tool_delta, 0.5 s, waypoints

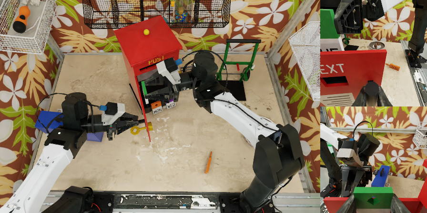R -49 526 326, -97 -1 -24, -24 -2 97, 46. L -93 599 251, 96 21 16, 17 0 -99, 16. Camera 855, -1 89 45, 100 2 0

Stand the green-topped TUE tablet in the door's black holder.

R495500503499500502495 L500500500500500500485
